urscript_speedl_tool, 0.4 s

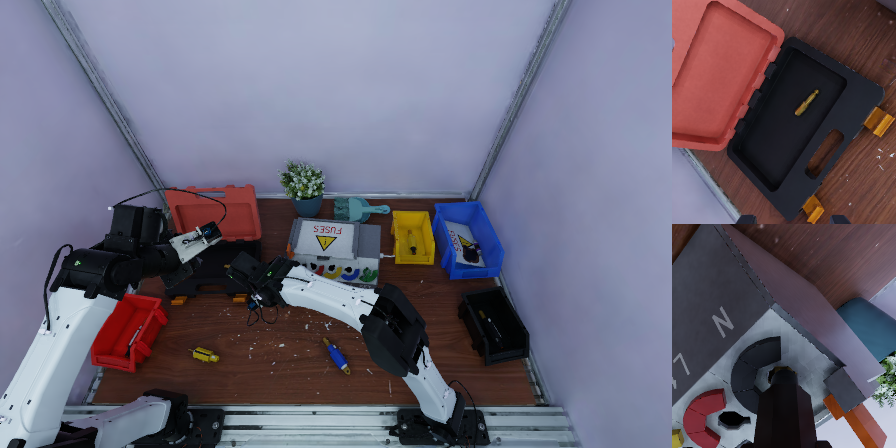R -126 726 450, 10 68 72, -63 -52 58, 26. L -324 584 401, 11 77 63, 53 49 -69, 33. Camera 877, -1 77 64, 100 1 0

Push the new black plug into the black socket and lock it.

speedl(in_tool([0.000, 0.005, 0.010, -0.02, 0.00, 0.01]), a=5) # right
rq_move(215) # right
speedl(in_tool([0.000, 0.000, 0.000, 0.00, 0.00, 0.00]), a=5) # left
rq_move(161) # left
